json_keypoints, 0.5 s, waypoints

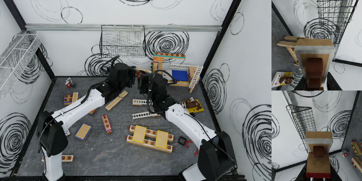R 438 -89 329, 92 35 -18, -25 15 -96, 31. L 473 -53 325, 87 -41 -28, 26 -13 96, 31. Camera -131 -49 897, 64 -2 -77, -1 -100 1
{"right": {"points": [328.0, -131.3, 351.2, 444.6, -93.0, 353.8, 431.8, -85.3, 304.7]}, "left": {"points": [369.5, -3.5, 359.3, 479.9, -56.3, 349.8, 466.7, -49.8, 300.4]}}

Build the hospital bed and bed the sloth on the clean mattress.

{"right": {"points": [313.3, -118.0, 370.4, 422.4, -67.7, 363.6, 418.0, -64.5, 344.4]}, "left": {"points": [382.7, 6.7, 346.0, 492.9, -33.8, 319.3, 487.4, -31.1, 300.2]}}
